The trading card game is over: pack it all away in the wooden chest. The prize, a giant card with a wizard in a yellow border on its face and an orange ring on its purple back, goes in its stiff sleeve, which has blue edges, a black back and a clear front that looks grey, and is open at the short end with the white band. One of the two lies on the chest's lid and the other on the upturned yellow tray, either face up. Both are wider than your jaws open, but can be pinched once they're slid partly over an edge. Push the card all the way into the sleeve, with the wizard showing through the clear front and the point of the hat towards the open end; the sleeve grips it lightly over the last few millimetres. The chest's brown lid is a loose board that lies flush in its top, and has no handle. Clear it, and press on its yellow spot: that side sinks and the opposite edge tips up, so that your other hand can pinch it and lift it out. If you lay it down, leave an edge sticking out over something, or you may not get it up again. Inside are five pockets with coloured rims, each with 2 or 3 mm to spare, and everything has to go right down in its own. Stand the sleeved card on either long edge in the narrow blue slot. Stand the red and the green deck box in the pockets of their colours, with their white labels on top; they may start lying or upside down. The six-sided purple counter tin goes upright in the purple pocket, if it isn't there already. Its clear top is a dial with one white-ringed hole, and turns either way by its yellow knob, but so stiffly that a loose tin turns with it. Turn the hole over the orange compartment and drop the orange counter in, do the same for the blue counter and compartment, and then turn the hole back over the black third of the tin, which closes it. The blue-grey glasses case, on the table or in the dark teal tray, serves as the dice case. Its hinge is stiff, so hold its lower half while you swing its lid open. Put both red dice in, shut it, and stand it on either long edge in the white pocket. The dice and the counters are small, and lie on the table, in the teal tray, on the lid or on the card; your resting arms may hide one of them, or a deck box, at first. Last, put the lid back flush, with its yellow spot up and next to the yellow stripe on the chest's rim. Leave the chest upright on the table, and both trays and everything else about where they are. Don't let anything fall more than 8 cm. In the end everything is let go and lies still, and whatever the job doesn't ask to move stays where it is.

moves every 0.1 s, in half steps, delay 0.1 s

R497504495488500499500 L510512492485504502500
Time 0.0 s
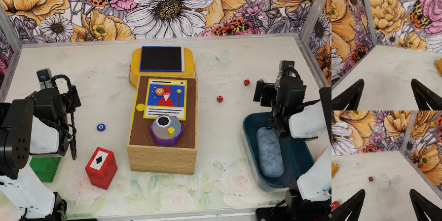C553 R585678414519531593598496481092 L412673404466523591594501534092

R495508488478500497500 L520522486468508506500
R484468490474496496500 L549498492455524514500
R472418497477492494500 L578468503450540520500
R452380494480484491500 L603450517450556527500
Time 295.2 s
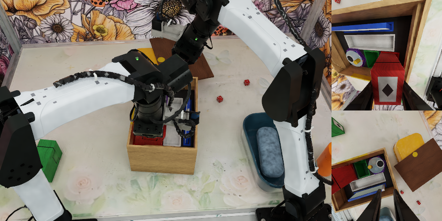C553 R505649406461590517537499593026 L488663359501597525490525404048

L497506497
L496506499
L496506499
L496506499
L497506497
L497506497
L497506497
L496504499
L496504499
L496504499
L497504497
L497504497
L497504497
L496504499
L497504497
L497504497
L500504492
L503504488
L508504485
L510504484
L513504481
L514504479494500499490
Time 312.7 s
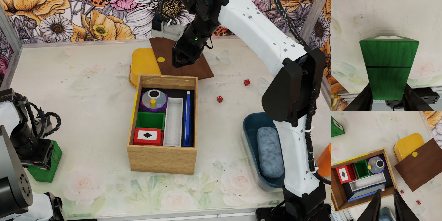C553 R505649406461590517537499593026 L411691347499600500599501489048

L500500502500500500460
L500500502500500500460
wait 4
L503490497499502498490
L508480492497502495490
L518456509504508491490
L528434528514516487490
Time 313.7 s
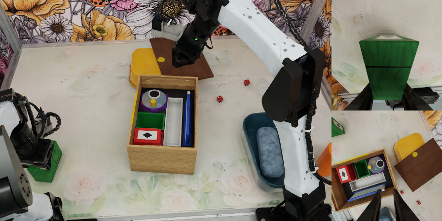C553 R505649406461590517537499593026 L412690346500600498599499489048

L541422560529526482490
L552422581542536480490
R498500500500498502500 L562428581547540477490
R495498497 L567432580547542477490
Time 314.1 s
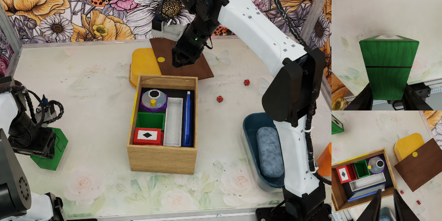C553 R505649406461590517537499593026 L416683353506600507597495478048

R480490489501484511500 L569430581549544477490
R464482481501472519500 L568426583553544478490
R439464464504452532500 L570422581555544477490
R419450453508438543500 L573418578557544477490
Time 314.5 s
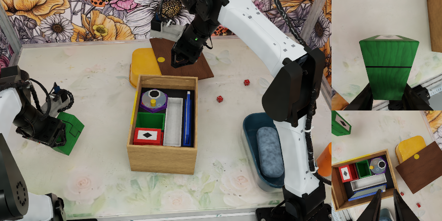C553 R503648404455589513529501596026 L426677362520596521590491457048

R414436450512430550500 L576410575557546477490
R412428447516430553500 L579406573559548478490
R418426447516434551540 L580400569560548476490
R425434446515438549540 L581398563562548476490
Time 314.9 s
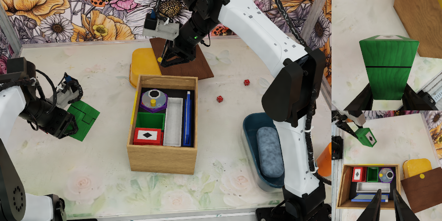C553 R493641399436577501500499600044 L435671369533589531578492438048

R436442449514444545525 L583394556562548474490
R443454455513450540505 L586388552562550474490
R450462459510454535500 L584386545562548474490
R454464460510458533500 L583386541562548476490
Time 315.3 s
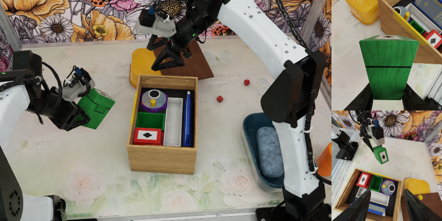C553 R486634393425565490478490597068 L444664373547580537564498423048

R458470461507462531500 L574392533557542477490
R465476460503466528500 L567394529555538479490
R467484465502470523500 L558398525550534480490
R470492470501472519500 L550402521546530481490
